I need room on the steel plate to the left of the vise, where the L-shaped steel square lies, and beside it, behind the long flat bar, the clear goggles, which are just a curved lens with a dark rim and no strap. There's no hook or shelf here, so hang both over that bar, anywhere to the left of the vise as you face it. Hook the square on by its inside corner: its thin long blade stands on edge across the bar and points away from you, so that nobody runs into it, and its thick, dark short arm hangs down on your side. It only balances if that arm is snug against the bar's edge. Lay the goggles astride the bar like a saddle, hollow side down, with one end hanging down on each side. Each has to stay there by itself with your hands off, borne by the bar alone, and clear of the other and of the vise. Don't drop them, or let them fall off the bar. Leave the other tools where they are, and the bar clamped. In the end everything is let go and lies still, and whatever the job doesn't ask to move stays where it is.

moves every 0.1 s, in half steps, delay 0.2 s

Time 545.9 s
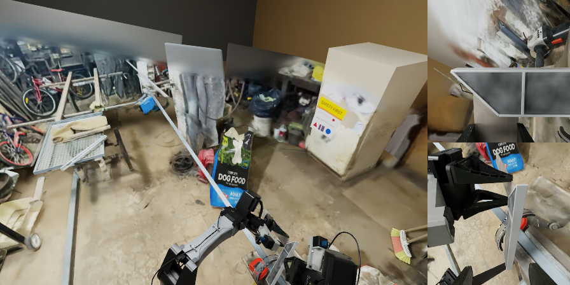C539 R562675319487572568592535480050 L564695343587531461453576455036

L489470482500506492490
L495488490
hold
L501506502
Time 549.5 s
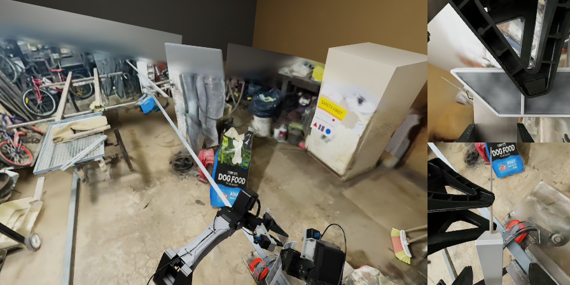C539 R563683329488572568592534481050 L562689340587527459456579457036

R487514509
R491512508
R496510505
R499504504
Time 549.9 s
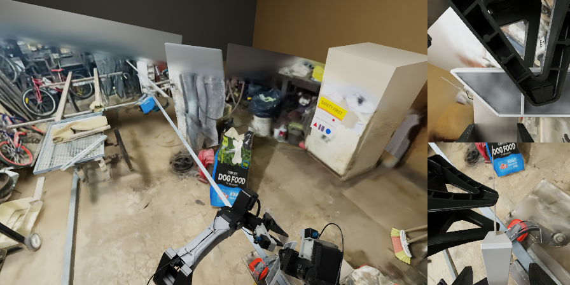C539 R562684329487573567592534481050 L562689340587527458456579457036

hold
hold
hold
hold
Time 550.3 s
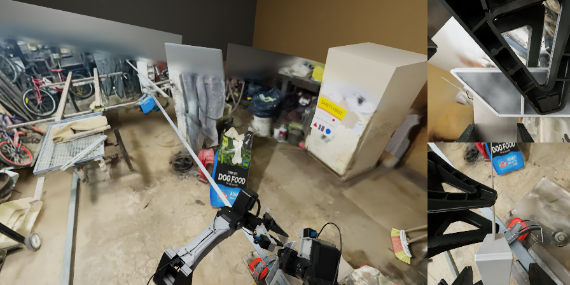C539 R562685330487574566592535480050 L562689340587527458456579457036

R500498500500500500460
R500498500500500500460
R500498500500500500472
R504498499500500500489
R504498499500502500489
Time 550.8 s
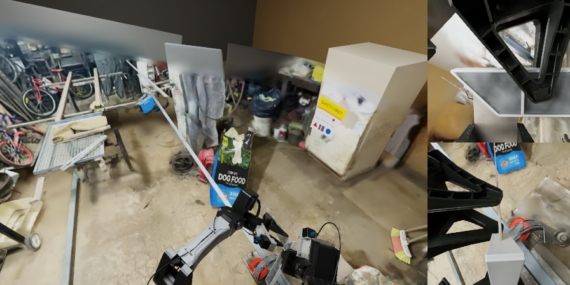C539 R561685330485573566592535481012 L562689340587527458455579457036

R504498499500502500489
R504498499
R504498499
R504498499
R504498499
R504498499
R502498499
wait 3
L501498498500500500521
L501498498500500500521
L500498500500500500518
R495488503504496499490
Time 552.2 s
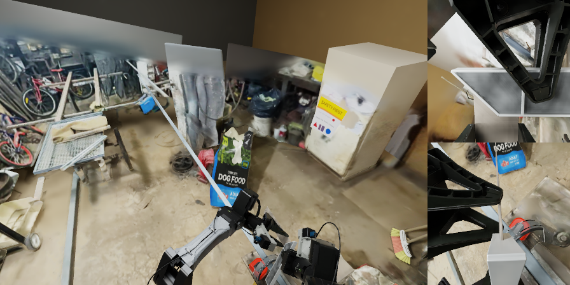C539 R562686330486574566592535480012 L562689340587527458455578457046

R494482500506494500490
R494482500506494500490
R494482500506494500490 L498498501
R492484500506494500490 L493496504
R492486500504496499490 L475488516
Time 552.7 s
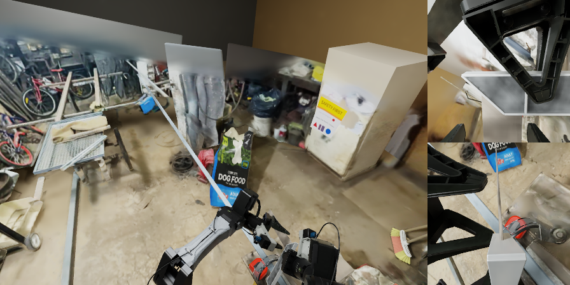C539 R562687330488575565591534477012 L562689340587526458455578457055

R492488500 L461478526505496497500
R476484505504508495490 L449450548513488491500
R457484511501518490490 L439434559517482490500
R422488519499534481490 L434412570522472488500
